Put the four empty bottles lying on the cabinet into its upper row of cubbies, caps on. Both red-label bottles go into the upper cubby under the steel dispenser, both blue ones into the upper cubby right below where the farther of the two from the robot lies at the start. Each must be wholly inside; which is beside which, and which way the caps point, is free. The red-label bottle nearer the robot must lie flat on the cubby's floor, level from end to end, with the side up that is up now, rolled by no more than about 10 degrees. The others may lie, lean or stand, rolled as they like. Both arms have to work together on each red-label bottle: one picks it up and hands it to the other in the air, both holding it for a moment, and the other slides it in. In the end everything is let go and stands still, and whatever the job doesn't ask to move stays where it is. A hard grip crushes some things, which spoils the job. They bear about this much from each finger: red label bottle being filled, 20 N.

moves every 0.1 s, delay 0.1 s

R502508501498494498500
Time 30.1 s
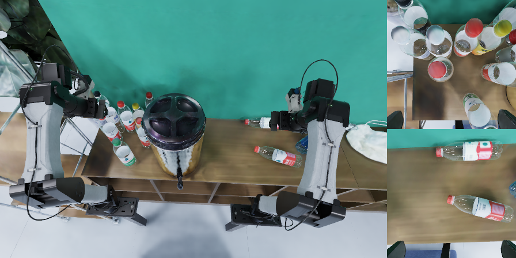C557 R586641349505590544600499492092 L408640357505588547600497495092

R505515502495489497500
R507522503493483495500
R509525504493479494500
R509527504493475494495
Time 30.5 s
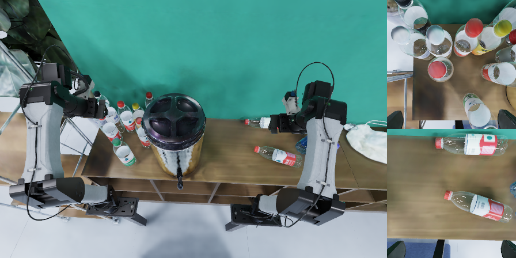C557 R588648349503593536600496503092 L408640357505588547600497495092

R510526504493474494495
R510526505493473494500
R510527505494472494500
R511527504494472494500
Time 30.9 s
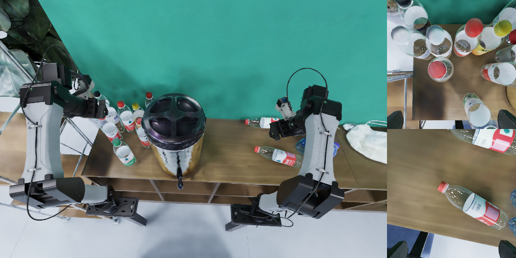C557 R591657350500596527596492527088 L408640357505588547600497495092

R512527502494472494500
R512527502494473494500
R513527501494473494500
R515528500493473494500
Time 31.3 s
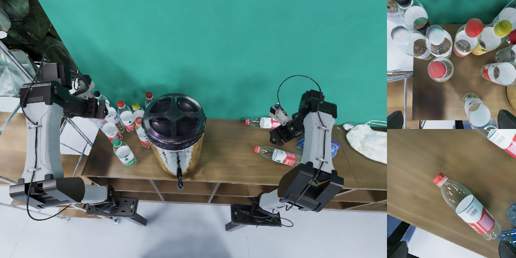C557 R593667350498598519585492551088 L408640357505588547600497495092

R516528499493473494500
R517529499493473494495
R517530498493472494495
R517530497492472494500
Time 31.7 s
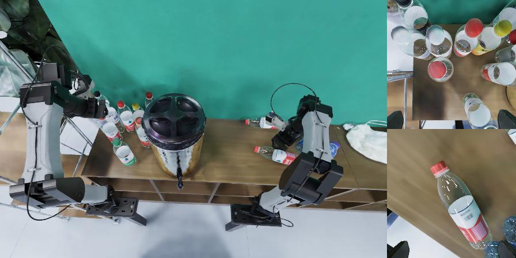C557 R597676349498599511570493571084 L408640357505588547600497495092

R517529496492472495500
R517528497492474495500
R516525497493476495500
R514520497495480496500
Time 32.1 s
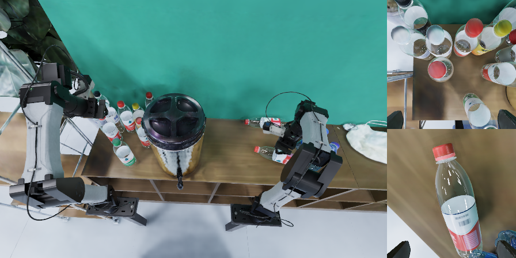C557 R601686348500600503550498587084 L408640357505588547600497495092

R511517497496485497500
R509515498497489498500
R506514498498492498500
R506513498498494499500
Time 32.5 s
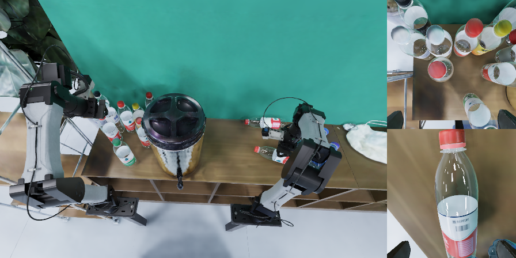C557 R603691347502600500539499592084 L408640357505588547600497495092

R506511498498495499500
R506511499498495499500
R505511499499496499500
R505510499499496499500
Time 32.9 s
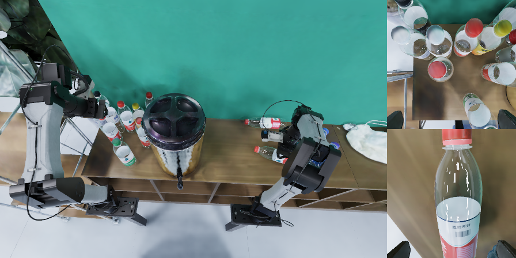C557 R604693347502600499535500593084 L408640357505588547600497495092

R504507498499497499500
R504505499
R504504499
R504503500
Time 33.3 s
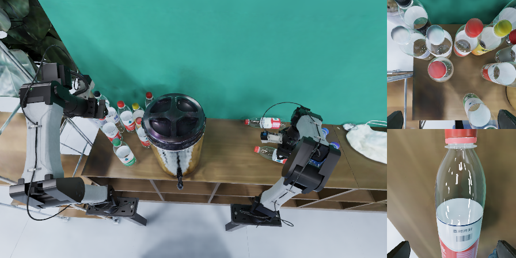C557 R604695347503600499534500594084 L408640357505588547600497495092

R504503500
R504502500
R503502500
R502501500
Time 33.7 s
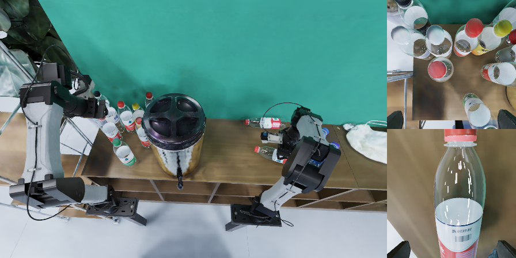C557 R604695347503600498533501594084 L408640357505588547600497495092

hold
hold
hold
R500508502
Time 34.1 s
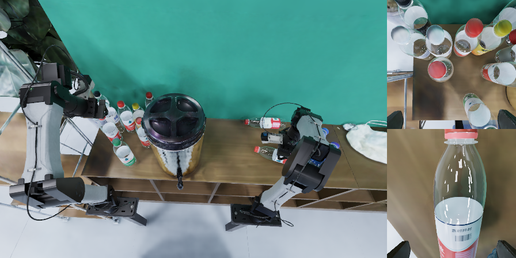C557 R605695347503600498532501595084 L408640357505588547600497495092

R499516504
R497523503
R496524501
R496529500
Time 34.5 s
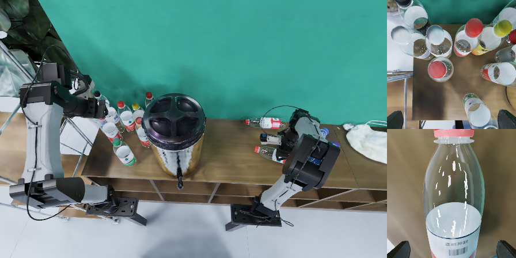C557 R605702348504600499532500595084 L408640357505588547600497495092

R496533500
R496524498498501501495
R495511497498501501495
R497501500500501500493
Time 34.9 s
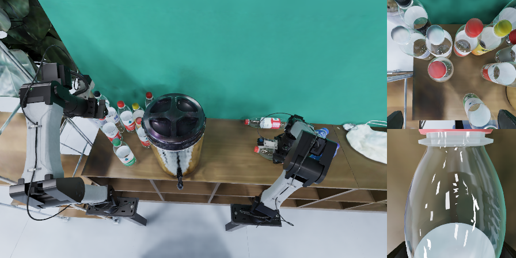C557 R605710348503600498532501595080 L408640357505588547600497495092

R498499502501501500493
R497499501500501500493
R497498501500501500493
R498498501500501500495
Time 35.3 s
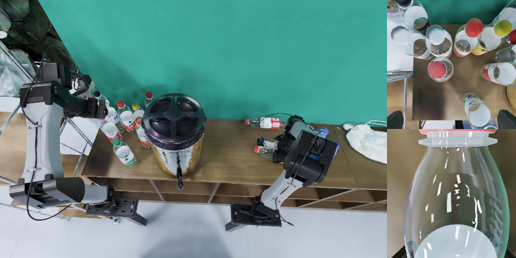C557 R605711348503600498533501595069 L408640357505588547600497495092

R498498501
R498498501
R499498501
hold
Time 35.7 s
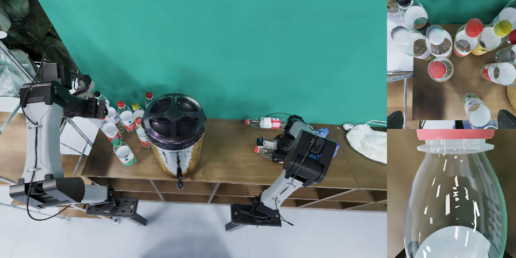C557 R605711348503600498533501594067 L408640357505588547600497495092

R501499501501500500495
R501499501501500500495
R500499501501500500494
hold
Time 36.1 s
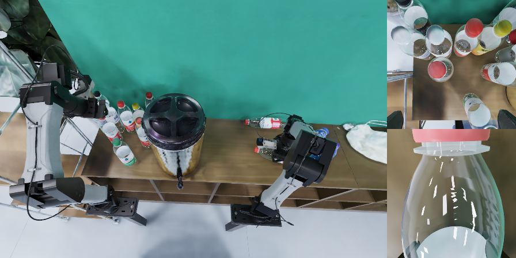C557 R605711348503600498533501594063 L408640357505588547600497495092

hold
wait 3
R500487498
R500476495
R501458495
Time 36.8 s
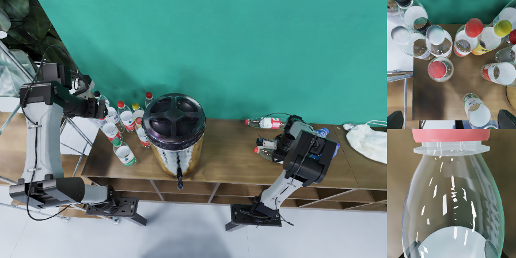C557 R604710346502600496533503594062 L408640357505588547600497495092

R504445500504499498500
R507456506506499497500
R508475509506499497500
R506491506503499498500
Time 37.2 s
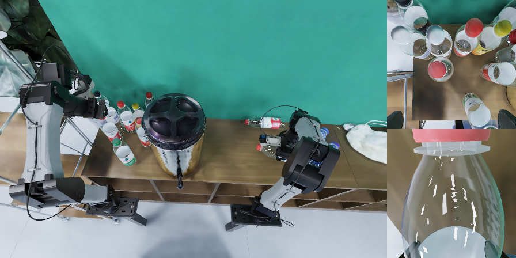C557 R603697345503600497533502594062 L408640357505588547600497495092

R505494503
R505494503
R505494503
R504495504
R503496503
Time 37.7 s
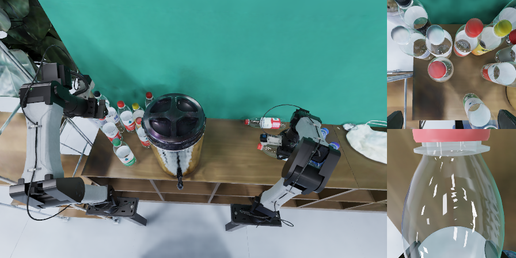C557 R604696345503600498533501594062 L408640357505588547600497495092

R502498501
hold
hold
hold
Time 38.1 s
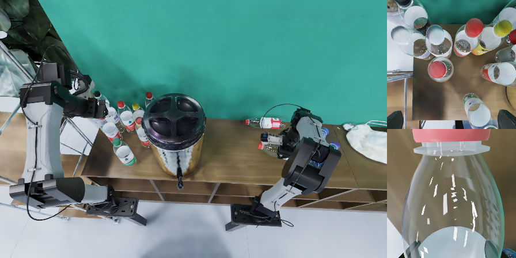C557 R604695346504600499532500595062 L408640357505588547600497495092

hold
R494499499500505500500 L512499492500502501500
R488498499500509500500 L524499484500503501500
R482497498500514499500 L532497476501504501500
R477498497500516499500 L532493471503503502500
R474501494499518500500 L530494470504503502500
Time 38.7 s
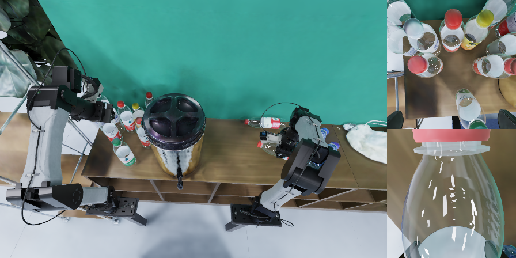C557 R601693347505600500540498592062 L418640352509588546599497487092

R473504490497520501500 L528496470503502502500
R472506489497521501500 L525499470502502502500
R472506489497522500500 L524499470502502501500
R473505489497522500500 L523500470503502501500
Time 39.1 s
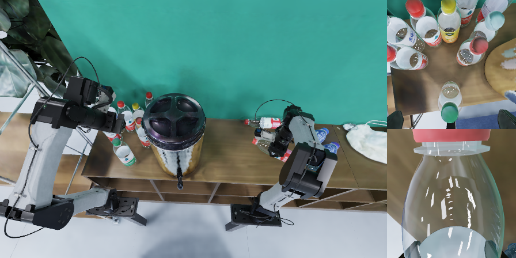C557 R594692346505600499555498584062 L430640342513588546597498477092

R474505488498523500500 L523500470504502500500
R475505488498523500500 L521500470505503500500
R475505487498523500500 L520500471505503499500
R476506487497522500500 L520500472506503498500
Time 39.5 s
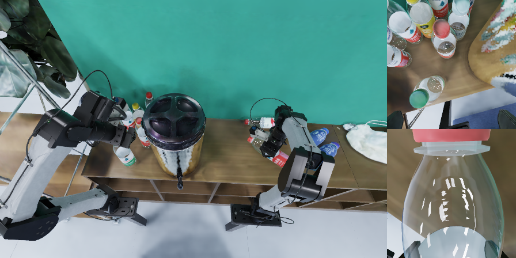C557 R586691345506600499569497572062 L441641331519586547594498465092

R476506486497522501500 L521501474506503498500
R477506486497522501500 L522501477507503497500
R477506486498522500500 L523501479508502496500
R477506486498522500500 L525500482509502494500
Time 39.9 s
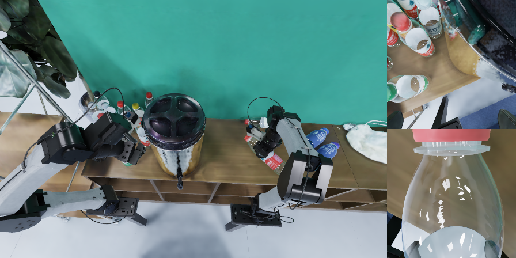C557 R580690343506600498581497558062 L451642319527584547588498452092

R477506485498523500500 L528498484510501492500
R479506485498523501500 L528498486510501492500
R479506485498523501500 L529498487510501492500
R479506485497522501500 L531500488510500492500
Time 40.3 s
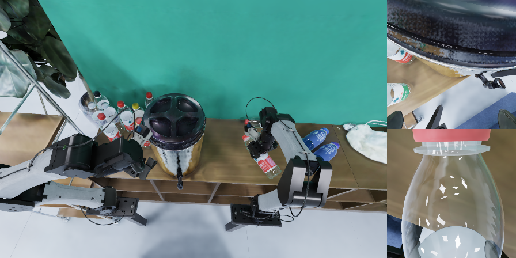C557 R575690341506600498590496544062 L461643312538579549583496444092

R478507485497522501500 L532502488510500492500
R479507485498522501500 L533505488510500493500
R479506484498522502500 L532505488510500494500
R479506483498523502500 L532506488510499494500
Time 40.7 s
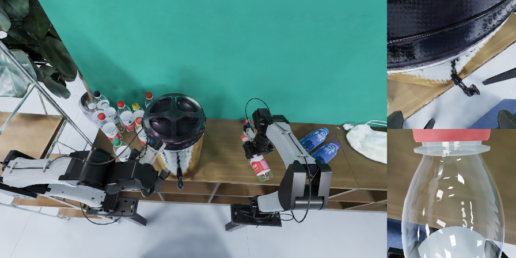C557 R570689339506600497596495527062 L474646305546572551578494438092

R479506483497523502500 L532506489510499494500
R480507483497522502500 L531509489510499494500
R480507483497522502500 L531511489510499495500
R480507481497522502500 L530513488511499495500
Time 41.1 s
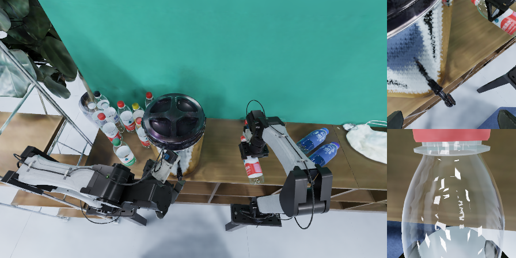C557 R564689336505600497600495506062 L487651298553565555576494435092

R481507481497522502500 L529515488511498495500
R482507480497523502500 L527517488510498496500
R482507480497523501500 L527518489510497496500
R483507479497523501500 L526520489510497496500
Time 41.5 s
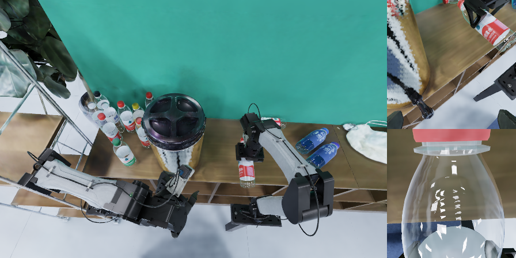C557 R558688332503600498599497487062 L499658292556559558575495434092

R484507479497522501500 L524522489510497496500
R485507479496522501500 L522523489510497496500
R485507479496522501500 L521524488511496496500
R486507479496523501500 L519526488511496496500
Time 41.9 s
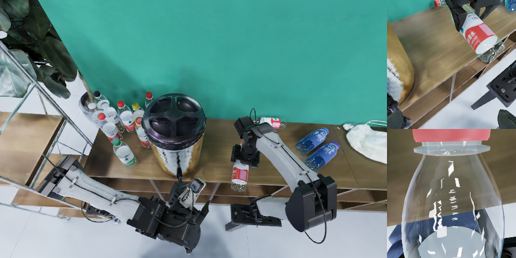C557 R554687328501600498595498470062 L508668287558553562575497434092

R486507479496523501500 L518528489511496495500
R491508483496517501500 L510516495508496496500
R492509483496516500500 L507514496508496497500
R492509483496514500500 L508512496507497495500
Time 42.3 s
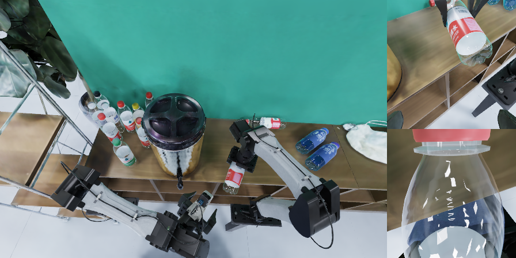C557 R550687324500600498589499454062 L513677283558548566576499435092

R492509483496514500500 L509515494508497495500
R495509486496511500500 L504511497507497498500
R494511484496510499500 L504508501507497498500
R493512483496508499500 L507504503505498497500
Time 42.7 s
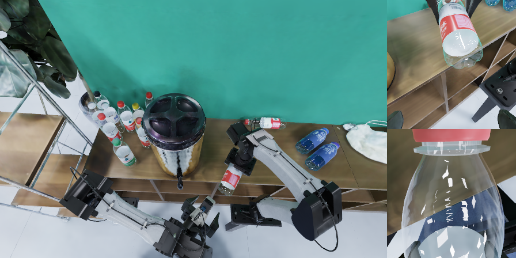C557 R548687322499600498584500446062 L516683281558544569576499436092

R494512482496508499500 L507504504506498497500
R495512484496508499500 L504506505506498499500
R496512485497507499500 L503507506507498501500
R495512486497506499500 L503506506507498501500
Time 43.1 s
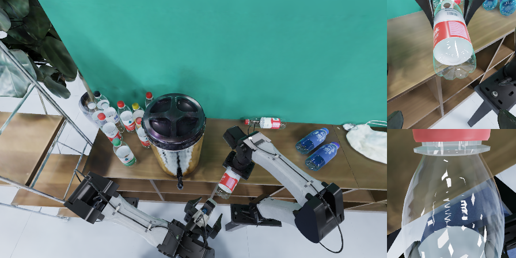C557 R546688318499600496581499442062 L519685280560541569576497436092

R495512487497506500500 L504505506506499500500
R496511489497506500500 L503504507506498500500
R498510490497505499500 L500503508506498501500
R498510492498503499500 L499501508506498501500
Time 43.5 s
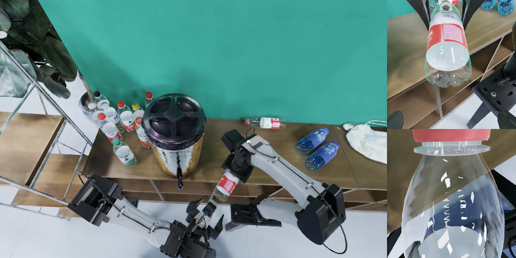C557 R545689316499600496579499439062 L520687280560540569576497435092

R499510493498502499500 L499499507505498501500
R500509494498502499500 L499499507505498501500
R501509494497502499500 L499499507505498501500
R501509494497501499500 L499499507505498501500
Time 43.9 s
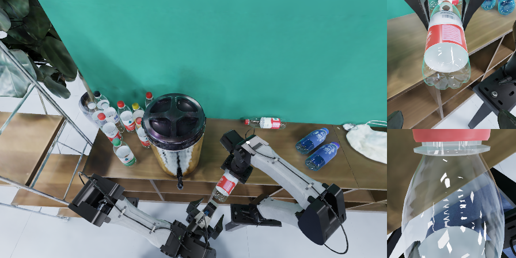C557 R545689316499600496579499438062 L520687280560540569576498435092

R500507495 L499499506504498501500
R500504497 L499499503
R500503499
hold
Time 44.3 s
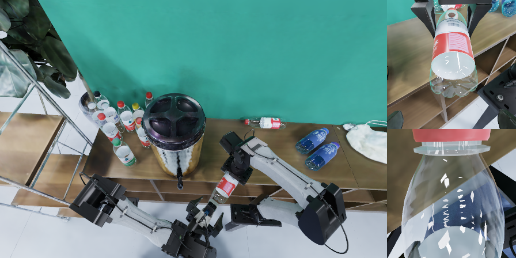C557 R545691314499600495578497438062 L520687282559538572577501436092

hold
hold
hold
hold
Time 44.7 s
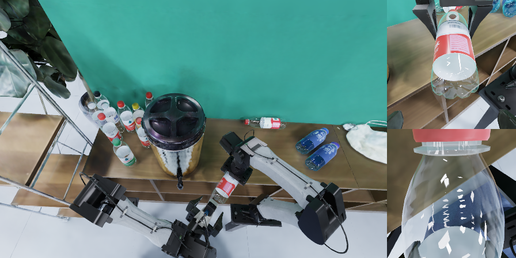C557 R545691314499600494578497438062 L520687282559537572577502436092

hold
hold
L508503506498500497500
L514507512496499494500
L516512519496500496500
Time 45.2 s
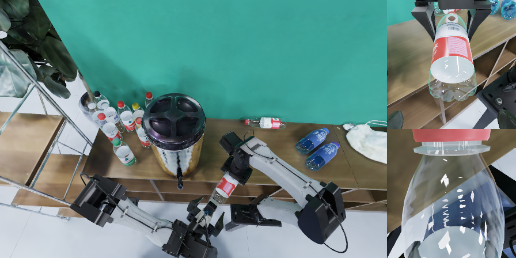C557 R545691314499600494578497438062 L522686283560536572578497437092

L514518521497501500500
L514517520498503503500
L513514517499504504500
L510511511499504504500
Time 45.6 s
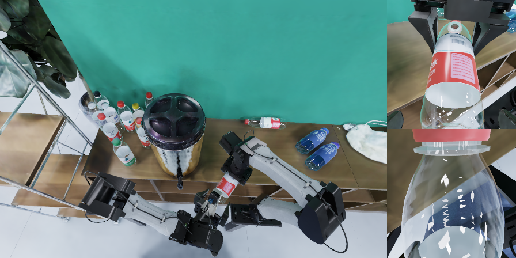C557 R545691314499600494578497438062 L529688292560534573579489440092

L508510508499505505495
L508509506499504504495
L509507506499504503493
L509505504499504502494
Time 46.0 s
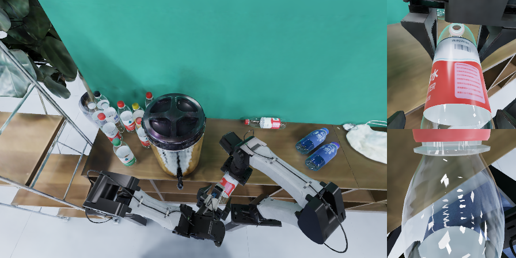C557 R545691314499600494578497438062 L530690296559535573579492440086

L509503503498504501500
L510502502498504501500
L510501502498503500500
L511500502498503500500
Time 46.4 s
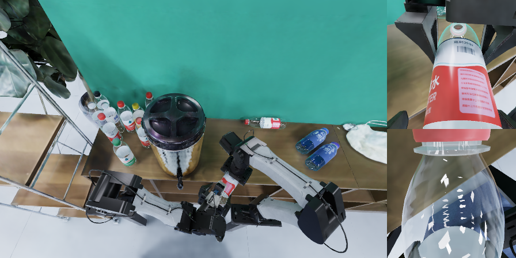C557 R545691314499600494578497438062 L531691298559536573579493439083

L510498499498503499495
L510496497498503498495
L508496497498503498493
L508496498498502498493
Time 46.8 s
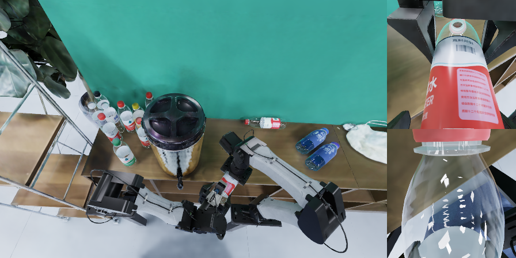C557 R545691314499600494578497438062 L532692299559537572579494439076

L507496498498502498493
L506496499499502498493
L505496499
L503497500
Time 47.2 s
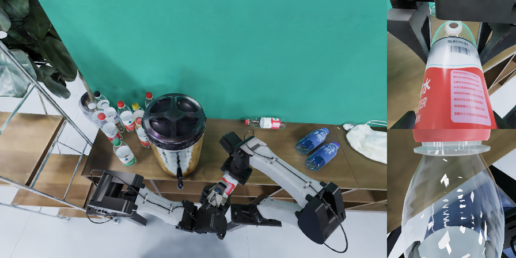C557 R545691314499600494578497438062 L533692298560537571578492438068

L502498499
L502498499
L502498499
L501498499499500499495
L501499499499500500495
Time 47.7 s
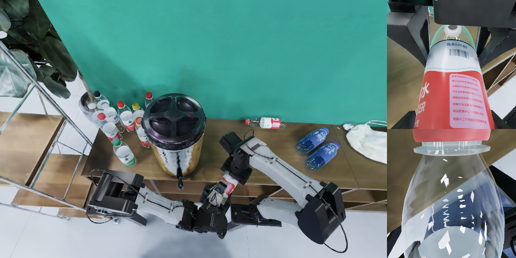C557 R545691314499600494578497438062 L534691298561536570577492437065

L500499499499500500494
hold
hold
hold
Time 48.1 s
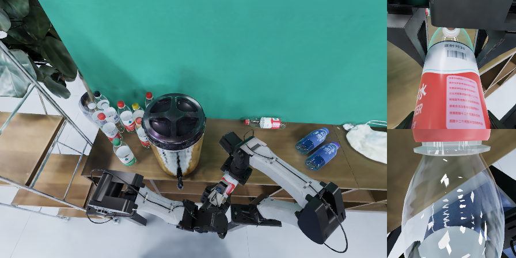C557 R545691314499600494578497438062 L534691298561537570577492437061

hold
hold
hold
hold
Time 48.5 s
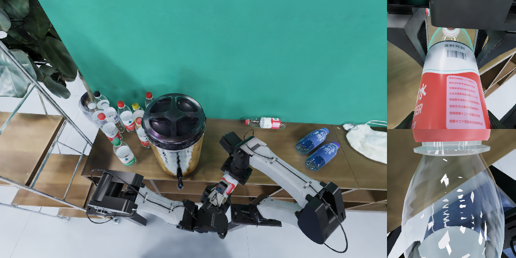C557 R545691314499600494578497438062 L534691298561537570577492437061

hold
R500499500501500500521
R500499500501501500521
R500500500501501500511
hold
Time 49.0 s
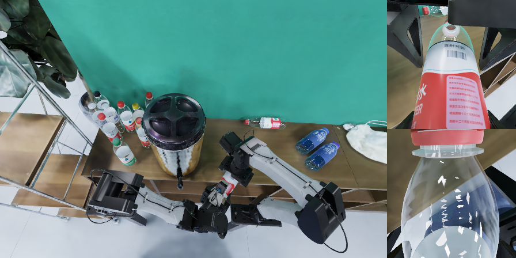C557 R545692314499600494578497438082 L534691298561537570578492437061

hold
hold
R502485505500499500500
R506471511
R503466517503497501500
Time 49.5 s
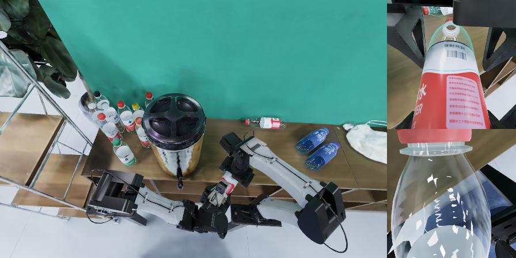C557 R546690314501600492578494437082 L534691298561537570578491437061

R505468526505491502500 L491502489
R510473529503485500500 L482504478
R513479532503480499500 L473510472
R513485533504476498500 L470511471
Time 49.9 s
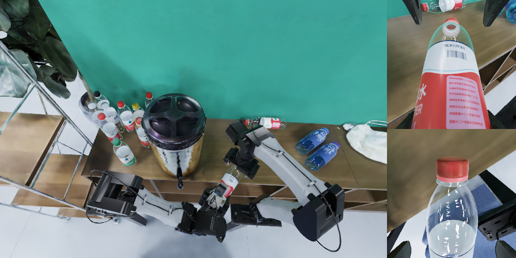C557 R549680321501600495582496442082 L530694292561539568576493436061

R514491531504474497500 L469513477501498498500
R515494530503473497500 L469514481501497498500
R516495530503472497500 L469517483501498498500
R516495532504472497500 L471519482501498497500
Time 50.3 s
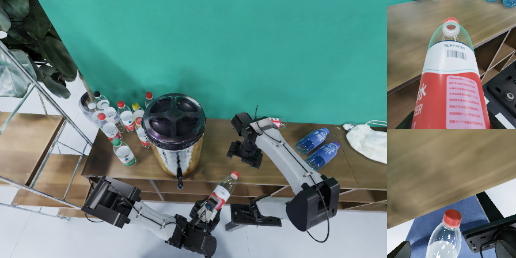C557 R554679328505600496592494462082 L522700283562540567575494434061

R515495534505472498500 L472523483501498497500
R516495534504472497500 L473527483502498498500
R516496533504472497500 L472534486503499500500
R517496533504473497500 L471540488504499501500
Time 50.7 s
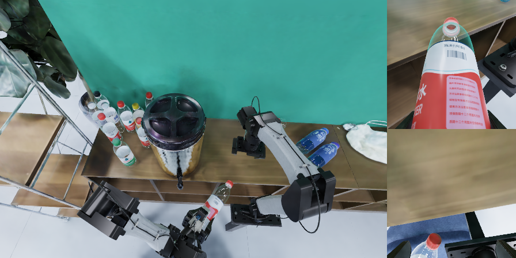C557 R559680337508600500598492484082 L515706275564540565574490433061

R517496533503473497500 L472541493504498501500
R517497533503473497500 L474541496503497501500
R517498533503473497500 L473540504503495501500
R518498532504473497500 L473540510503494501500
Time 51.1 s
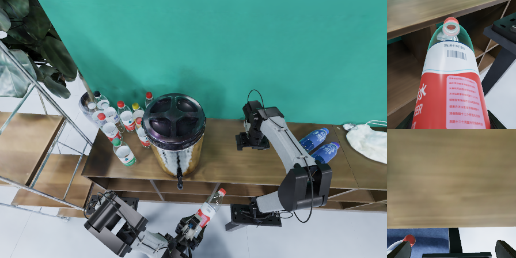C557 R565680345510599504599490507082 L508719271563542565574492433061

R518498532504473497500 L473540516504493500500
R518499531503473497500 L474539520504492501500
R518499532503473496500 L475537525504491501500
R518499532503473496500 L477534527504491500500
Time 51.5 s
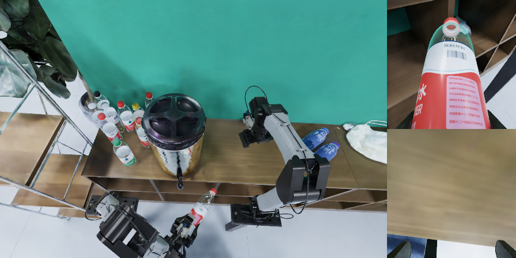C557 R570682353511599509595487529082 L502731275558543569579494438061

R518499531503473496500 L479533531505490500500
R519499531503473496500 L480533535505489501500
R519499531503473496500 L482532537505488501500
R519499531503473497500 L484531536505488500500
